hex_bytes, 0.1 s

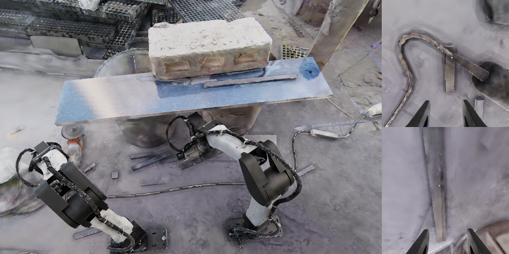R 35 854 411, -2 98 21, -39 -20 90, 45. L -473 859 274, -14 99 -5, -63 -5 78, 39. Camera 920, -2 85 53, 100 2 0

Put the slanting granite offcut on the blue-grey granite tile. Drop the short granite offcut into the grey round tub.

8047FC81881E80D7FA86180080080080080080094F
